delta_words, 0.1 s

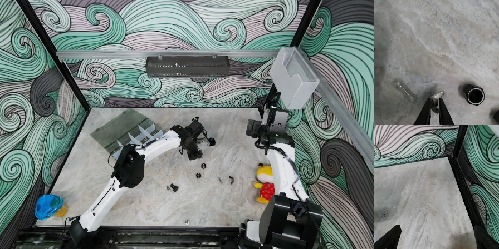R 320 621 506, 16 64 76, 98 0 -21, 92. L 55 840 496, 40 92 7, 21 -1 -98, 10. Camera 866, -1 76 64, 100 1 0

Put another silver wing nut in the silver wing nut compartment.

R right 0 L left 39 up 69 away 25 tipaway 2 ccw 5 tipright 2 close 10
